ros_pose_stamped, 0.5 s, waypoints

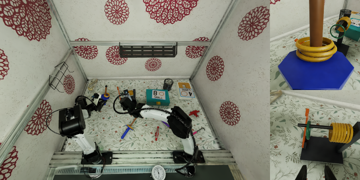R 375 112 145, 80 24 -55, 30 -95 2, 26. L 398 299 116, 69 -69 -24, -71 -71 -1, 19. Camera -127 54 885, 64 -1 -77, -1 -100 0
right_pose: {position: {x: 0.3749, y: 0.1117, z: 0.1446}, orientation: {x: -0.870, y: -0.139, z: -0.469, w: 0.063}}
right_gripper: {position: 0.0257}
left_pose: {position: {x: 0.3980, y: 0.2993, z: 0.1163}, orientation: {x: 0.726, y: -0.304, z: 0.570, w: 0.234}}
left_gripper: {position: 0.0189}

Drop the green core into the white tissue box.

right_pose: {position: {x: 0.3905, y: 0.1373, z: 0.1523}, orientation: {x: -0.850, y: -0.097, z: -0.515, w: 0.060}}
right_gripper: {position: 0.0253}
left_pose: {position: {x: 0.3981, y: 0.2994, z: 0.1165}, orientation: {x: 0.727, y: -0.304, z: 0.570, w: 0.235}}
left_gripper: {position: 0.0000}
